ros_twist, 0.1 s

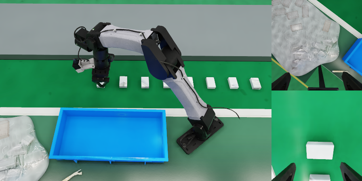R 428 -133 45, 3 8 -100, 79 -61 -3, 81. L 275 354 295, 44 0 -90, 1 -100 0, 92. Camera -88 72 800, 42 -32 -85, -60 -80 0

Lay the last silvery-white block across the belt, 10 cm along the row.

right_twist: {linear: {x: -0.104, y: -0.039, z: 0.122}, angular: {x: -0.10, y: 0.04, z: 0.00}}
right_gripper: {position: 0.092}
left_twist: {linear: {x: 0.000, y: 0.000, z: 0.000}, angular: {x: 0.00, y: 0.00, z: 0.00}}
left_gripper: {position: 0.092}
